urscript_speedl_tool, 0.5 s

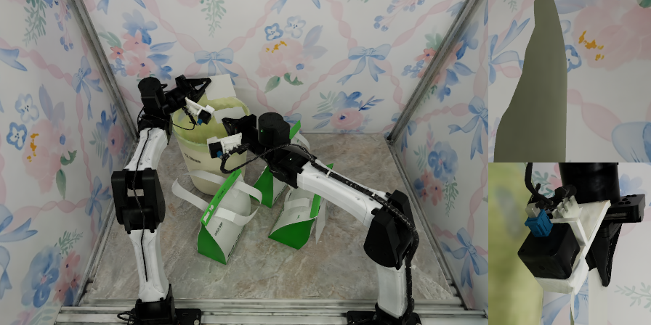R -49 529 588, -68 7 73, -1 -100 9, 0. L -116 503 741, 79 -13 60, -11 93 35, 0. Camera 899, 0 77 64, 100 0 0

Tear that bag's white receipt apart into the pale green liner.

speedl(in_tool([0.005, 0.007, 0.000, -0.01, 0.00, 0.00]), a=5) # right
rq_move(255) # right
speedl(in_tool([-0.003, -0.001, -0.002, -0.02, 0.02, -0.04]), a=5) # left
rq_move(255) # left
